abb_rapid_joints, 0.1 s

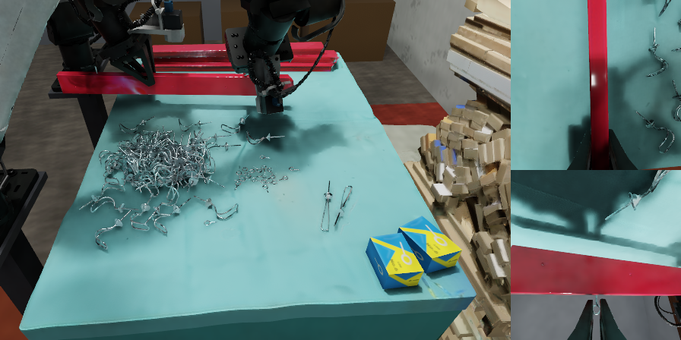R joints 24 127 103 -61 -39 101, 367 46 84, -18 61 -77, -97 -26 2, 7. L joints -54 71 38 -41 -18 -46, 183 71 62, 41 -2 -91, -8 -100 -1, 15. Camera 331 -604 391, 6 76 -64, 100 -7 0
T_ROB_R: MoveAbsJ [23.6,126.9,103.4,-60.8,-39.2,101.1], vmax, fine, tool0;
T_ROB_R: g_MoveTo 7.0;
T_ROB_L: MoveAbsJ [-53.7,71.1,38.3,-41.4,-18.3,-46.2], vmax, fine, tool0;
T_ROB_L: g_MoveTo 14.9;

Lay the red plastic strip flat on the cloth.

T_ROB_R: MoveAbsJ [23.6,126.6,103.6,-60.8,-39.1,100.7], vmax, fine, tool0;
T_ROB_R: g_MoveTo 2.0;
T_ROB_L: MoveAbsJ [-53.6,70.8,38.5,-41.6,-18.3,-46.2], vmax, fine, tool0;
T_ROB_L: g_MoveTo 0.0;
